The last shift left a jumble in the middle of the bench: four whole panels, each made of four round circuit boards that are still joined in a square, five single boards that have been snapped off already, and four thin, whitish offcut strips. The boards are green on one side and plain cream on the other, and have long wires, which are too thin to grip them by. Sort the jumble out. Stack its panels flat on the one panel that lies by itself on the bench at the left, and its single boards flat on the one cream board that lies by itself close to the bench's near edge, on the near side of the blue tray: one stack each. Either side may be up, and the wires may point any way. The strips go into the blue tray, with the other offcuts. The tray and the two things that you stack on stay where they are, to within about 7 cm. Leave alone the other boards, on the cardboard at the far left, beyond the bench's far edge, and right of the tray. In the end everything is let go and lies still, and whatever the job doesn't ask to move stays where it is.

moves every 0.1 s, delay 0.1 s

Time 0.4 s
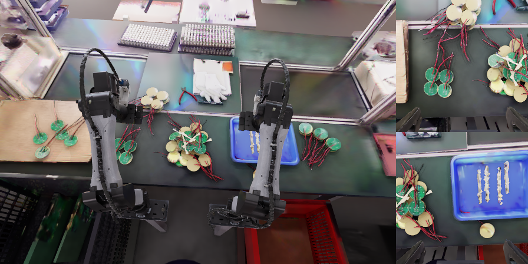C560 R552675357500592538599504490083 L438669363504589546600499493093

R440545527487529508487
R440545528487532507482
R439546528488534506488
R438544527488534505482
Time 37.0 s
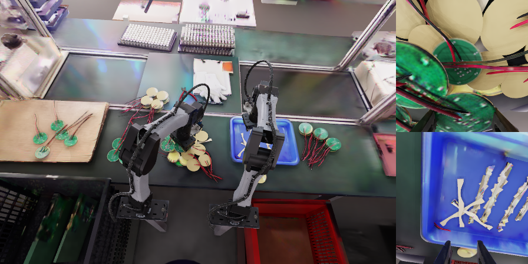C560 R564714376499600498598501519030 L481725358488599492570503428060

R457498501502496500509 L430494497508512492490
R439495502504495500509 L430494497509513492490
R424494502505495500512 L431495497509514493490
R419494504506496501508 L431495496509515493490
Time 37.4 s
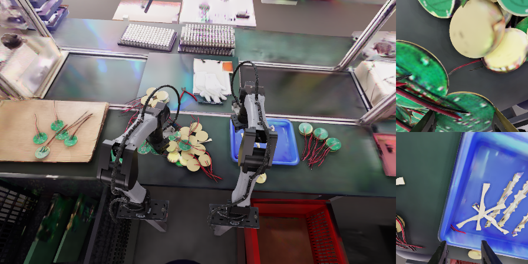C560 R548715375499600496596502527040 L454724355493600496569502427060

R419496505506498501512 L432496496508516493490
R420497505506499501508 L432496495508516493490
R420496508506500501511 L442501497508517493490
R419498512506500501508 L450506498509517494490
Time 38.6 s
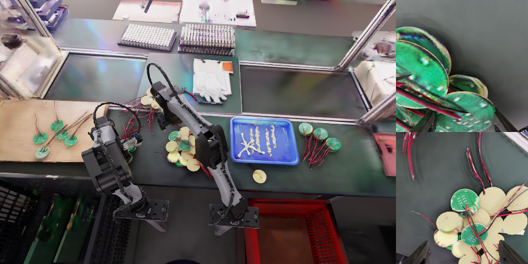C560 R473713379496600508588500547075 L417737350502600503558501419060

R504506505500503497500 L503501509505503498490
R503506506500503498500 L503500508504503498490
R503506507 L504499507504503498490
R502506507 L504499506504503497490
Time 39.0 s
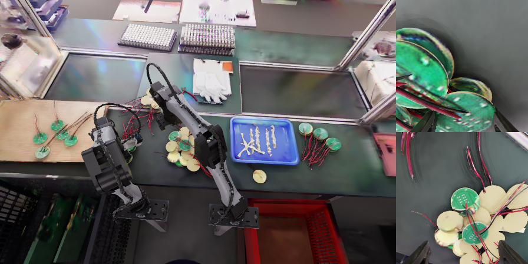C560 R474713379497600507589499546075 L417738351502600504558502418060

R501505507 L503499505503502498490
R500504504 L502500503502502498490
R500501503 L502500502
R501499502
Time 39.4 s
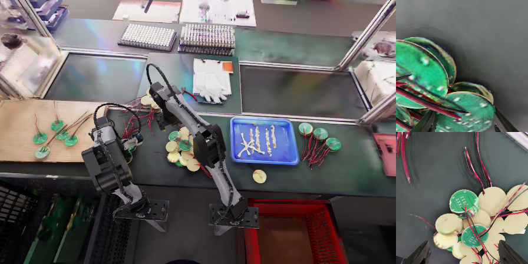C560 R474715379499600507589498545075 L418738352504600507556503417060

R500499502
hold
hold
hold
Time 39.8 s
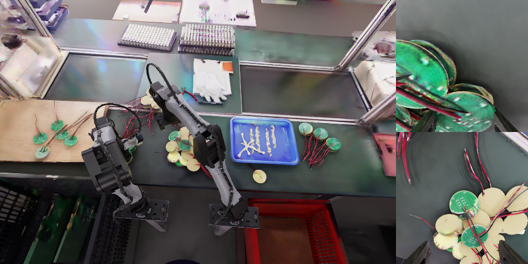C560 R473714380498600508589498545075 L418738352504600507556503417060

hold
R507504495498501501500 L499499499500499500517
R513508490496503501500 L499498499500499500517
R528515478491506503500 L499491499500499500513
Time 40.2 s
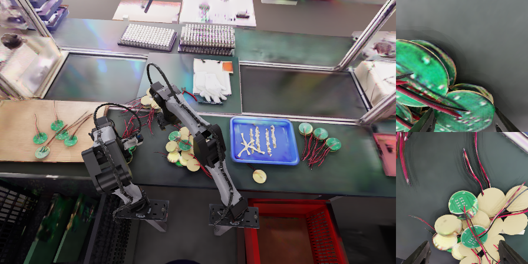C560 R475717379500600506590498544075 L418738352504600507556503417068

R536510471490509507500 L499484499
R532505472492509510500 L499466499498499501500
R523503478495509512500 L498449501497499502500
R505512487499505511500 L498441500496499503500
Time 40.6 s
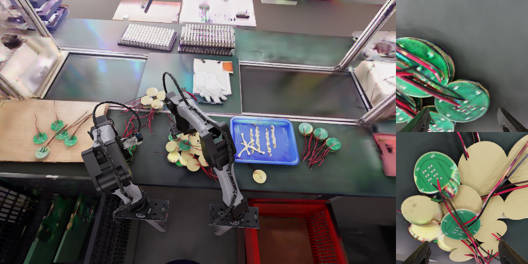C560 R489725370501600491594502535075 L418734353505600506556502417075

R495521491500502509500 L500443494493499504500
R488519496502500508500 L504459488490498502500
R487514499503499507500 L504471485490498502500
R489509499503499506500 L502484486492497501500
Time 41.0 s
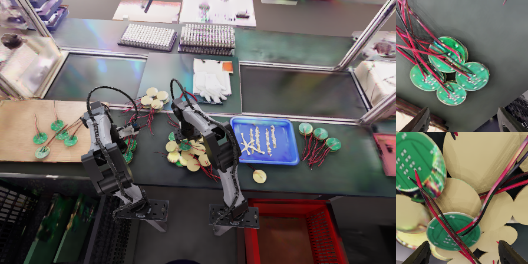C560 R491733367497599489595506531075 L417718355502600505555503416075

R491508498502499505500 L501491488494498501500
R493504496500499504500 L499494492496498502500
R494501495500499503500 L498494495498498502500
R494499495499499503500 L497494497498498503500
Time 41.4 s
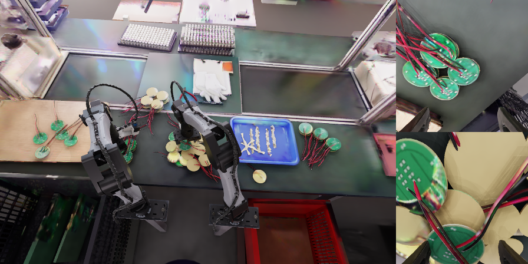C560 R490736368495600492595507531075 L418716353503600500555498416075

R495500494 L497494498499498503500
R495499494 L498495499
R495499494 L499496499
R496499494 L499497499
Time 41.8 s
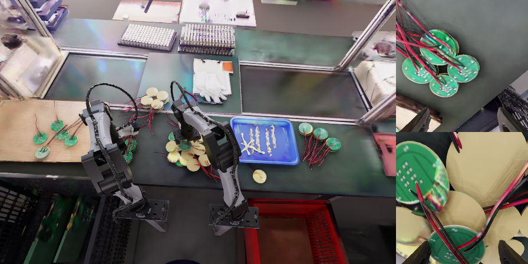C560 R490736368494599492595508531075 L417715352501600498556498417075

R497500494 L499497500
R498499496 L500498501
R498497498
R498496500
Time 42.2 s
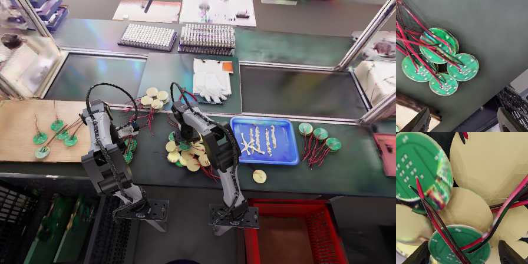C560 R489737367493599490594510531075 L417715352501600498557498418075

R499496501
R500496501
R500496501
R500496501
R500497501
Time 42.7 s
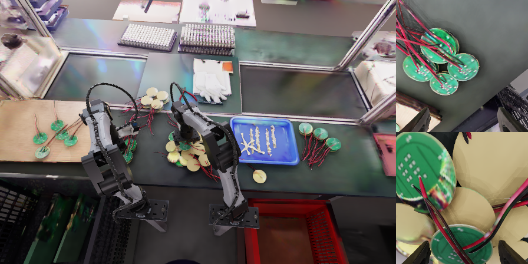C560 R489736367493599490594510532075 L417715352500600499557499418075

hold
hold
hold
hold
R500500500500500500468
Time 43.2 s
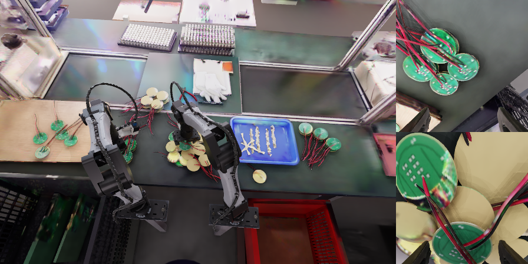C560 R489736367492599491594510532075 L417715352500600499557499418075

R500500500500500500468
R500500500500500500484
hold
hold
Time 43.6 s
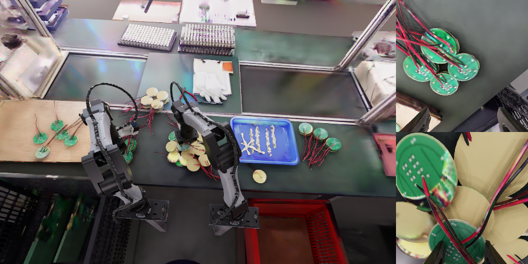C560 R489736367492599491594510532044 L417715352500600499557499418075

hold
R501494501
R501489501
R501478501
R500467502
R500466503
R501471501
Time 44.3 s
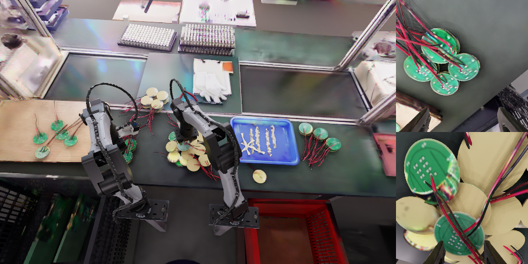C560 R488730368492599492594511532044 L417715352500600499557499418075

R503484498
R504493497
R503497498
R502497500
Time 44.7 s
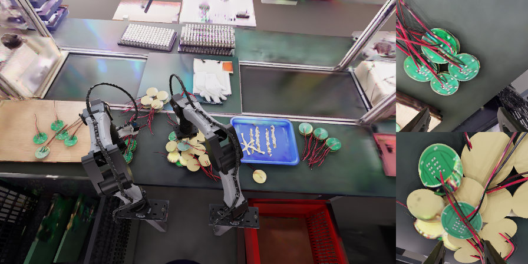C560 R488725367492599492594511532044 L417715352500600499557499418075

R501497501
R501497502
R500498502
hold
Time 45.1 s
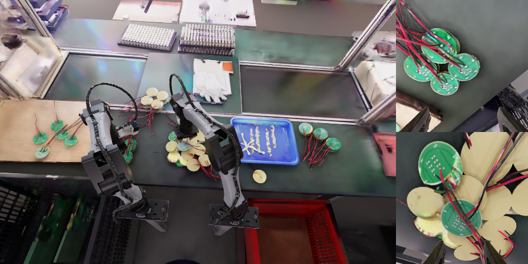C560 R489725367492599491594510532044 L417715352500600499557499418075

hold
hold
R499504500498503496511
R497507500496505492511
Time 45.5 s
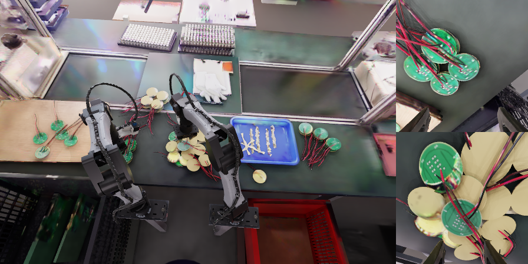C560 R488724367492599491594510532047 L417715352500600499557499418075

R496514500493509486522
R497525496489511480517
R501535490488510481513
R506537486490509483505
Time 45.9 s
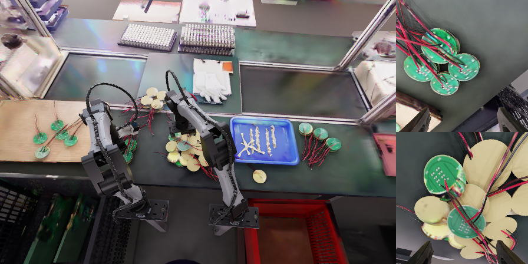C560 R485725370498599488596505526072 L417715352500600499557499418075

R510531487493507488500
R509527491496505491500
R508527491497503493500
R507527493497502494500
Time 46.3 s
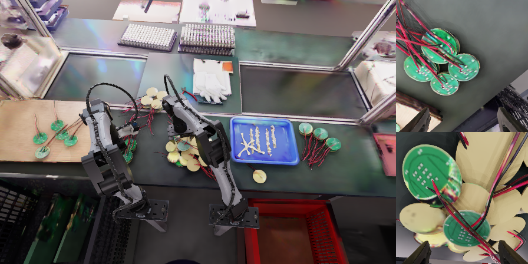C560 R486730367505598483598499520075 L417715352500600499557499418075

R505523495498501495500
R503518496498501495500
R504516496498501495500
R504516495498501495500
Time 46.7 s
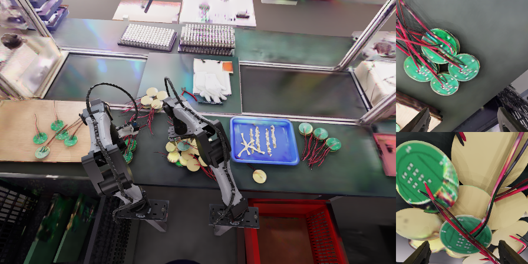C560 R486732367505598482598498520075 L417715352500600499557499418075

R504516495498501495500
R504516495498501495500
R504514495497501495500
R503511497498501497500
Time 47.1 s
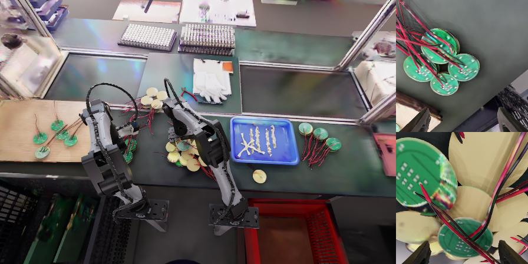C560 R486734366507598482598496519075 L417715352500600499557499418075

R502506498
R501500499
hold
hold
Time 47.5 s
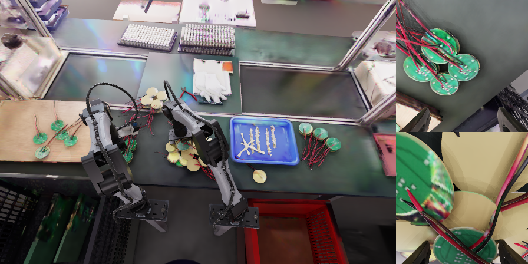C560 R487737366509598480598495519075 L417715352500600499557499418075

hold
R501499500500500500468
R501499500500500500468
R501499500500500500484
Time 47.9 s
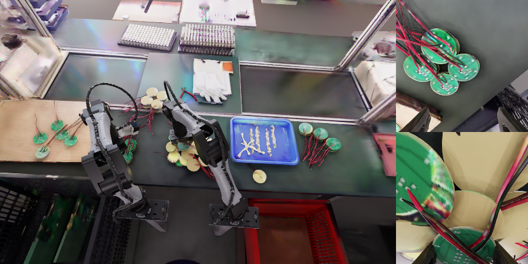C560 R487737365509598480598495519060 L417715352500600499557499418075

R501499500500500500485
R501499500500500500485
R501499500500500500485
R500493501
R500487502
R500476503
R498466503
R498467503
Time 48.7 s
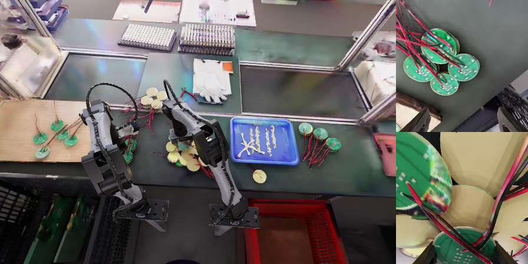C560 R487734366510597480598494519060 L417715352500600499557499418075

R500472500
R501481498
R501486499
R499490501
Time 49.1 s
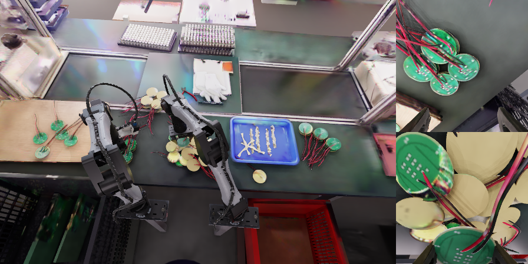C560 R487728366510597479598494519060 L417715352500600499557499418075

R498491502
R498492503
R497492503
R497494503
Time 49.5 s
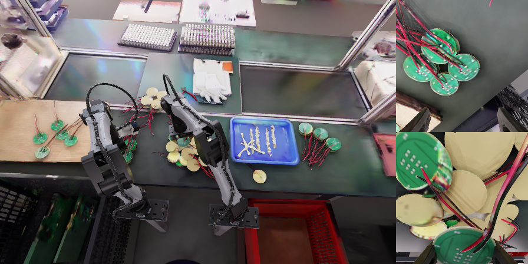C560 R487727366511597479598493519060 L417715352500600499557499418075

R498496501
R499498500
hold
hold
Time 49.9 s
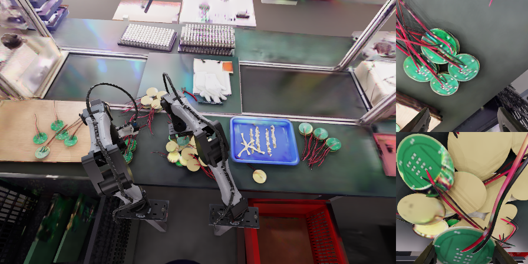C560 R487726366510597480598494519060 L417715352500600499557499418075

R506498495
R512498491502501500490
R530496479504502500490
R544492473507503502490
R557490472510505503490
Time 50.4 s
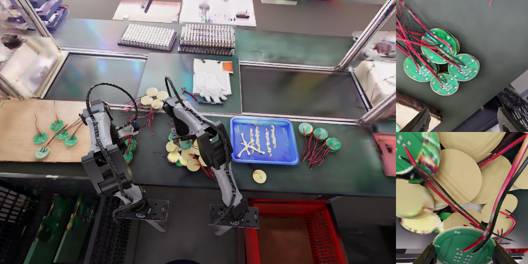C560 R492726359512597477598493519060 L417715352500600499557499418075

R563491478512506503490
R566497481513505503490
R567502482512504502490
R568504482512503501490 L507500500500498500500
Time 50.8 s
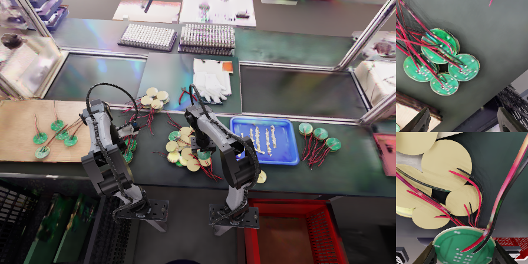C560 R514722346508598484599494509060 L417715352500600499557499418075

R569503483512502501490 L514500501500496500500
R570503482511501500490 L534499503500491501500
R571503481510500500490 L548498505500486502500
R572504482509499499490 L562497506500481502500
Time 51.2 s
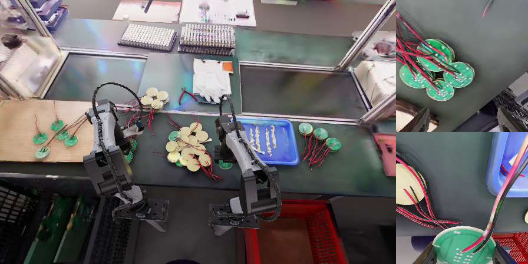C560 R537722337505600494600495498060 L425715353501600498557498418075

R573505482509498499490 L566497505500475503500
R572506487508496499490 L568498504499471503500
R571506493507494500490 L567499504499469504500
R556516502506491500490 L566498505500467505500
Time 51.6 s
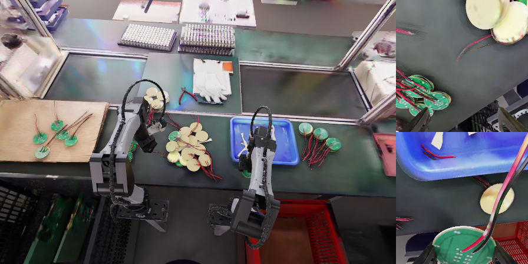C560 R561722328505600501599495486060 L450715354500600498566499425075

R541527508505490501490 L565498510500466506500
R521537514505489500490 L565497513502466506500
R509543515505491501490 L565498514502467506500
R504538514505494500490 L556498512502469505500
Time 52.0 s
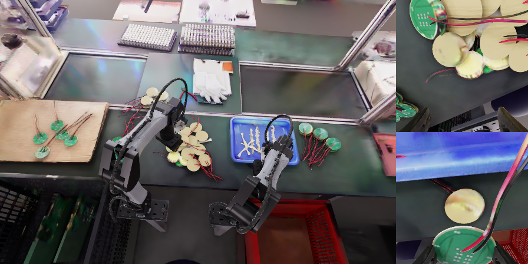C560 R574729327504600502599496489060 L475715355498600496581499442075

R504530515505496499490 L548498512502472505500
R504522515505498499490 L531498509502477505500
R503519513505498499490 L519498508502482505500
R501515509504499500490 L506499505502488504500
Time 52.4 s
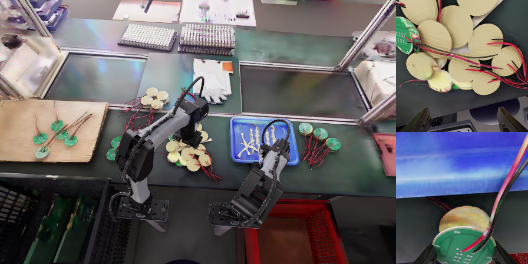C560 R575737329504600504600496492060 L492715356497600496591501459075

R500511506503499500490 L499499505501492504500
R499508505 L497500505501495504500
R498507503 L497500505501497504500
R497507502 L497500506502498504500
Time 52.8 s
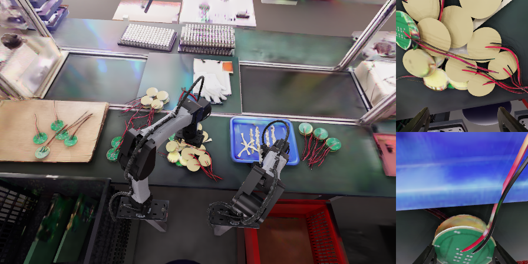C560 R576739330506600506600495492060 L493714356496600496594502467075

R497508502 L497500506502499503500
R497506502 L498500506502499503500
R498504502 L498499504
R499501502 L499500503
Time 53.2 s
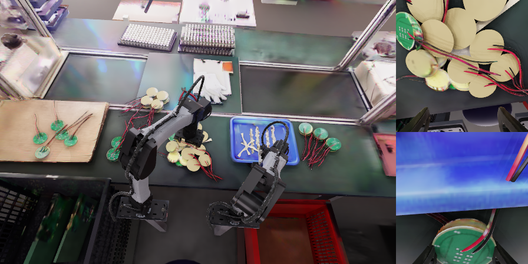C560 R575740330505600506600496492060 L493714357495600497595504468075

hold
hold
hold
hold
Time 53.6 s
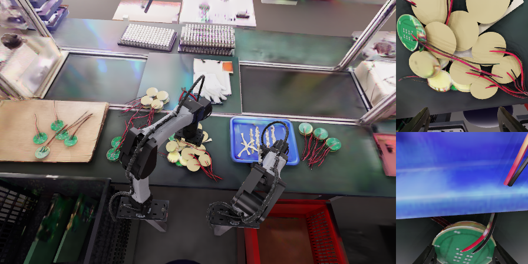C560 R575740331505600507600496492060 L492714358493600498595506468075

hold
R499499499499500501517 L500508499499500501500
R499498499499500501517 L500516498
R499491499499500501513 L499535497498501504500
R500484499 L499550496497501505500
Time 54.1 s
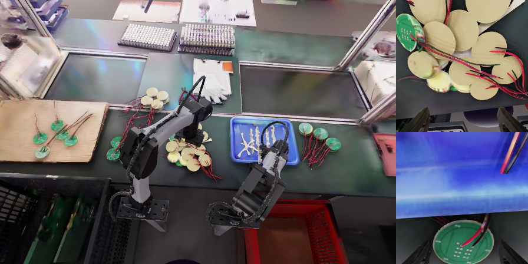C560 R575740330504600507600496493075 L492716357492600497595506468075

R501466500498500501500 L499553498498500505500
R502449502498500501500 L500547501
R502441502497500502500 L501533505
R499443497494500504500 L501523506504500498500
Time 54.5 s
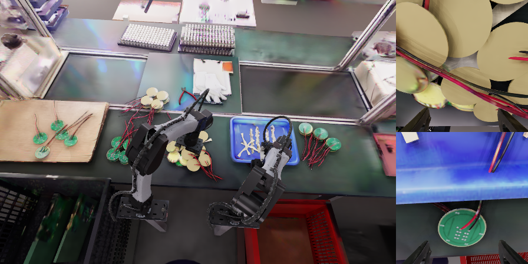C560 R576731332503600505600497493075 L491732355486599492594511467075

R494459491492500505500 L501517505503500499500
R492472488491500505500 L499515503
R492487487492501505500 L498512501
R495493490494501503500 L498509500
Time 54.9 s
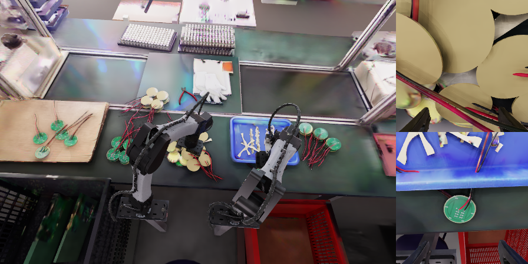C560 R576719332500600502600500493075 L492736356487599495594511467075

R498495495497501501500 L498506499
R500495498 L498505499
R501495500 L497505498
R502495500 L497505498
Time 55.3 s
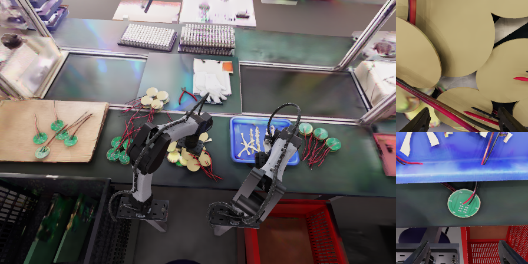C560 R575719331498600499600502494075 L492737356487599495594511467075

R502495500 L497504498
R502497500 L499502500
R501499499
R501499499
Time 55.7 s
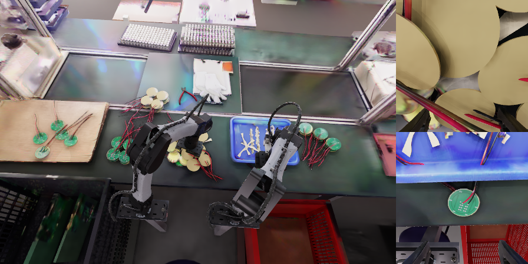C560 R575717331498600499600502494075 L491738356487599495594511467075

hold
hold
hold
hold
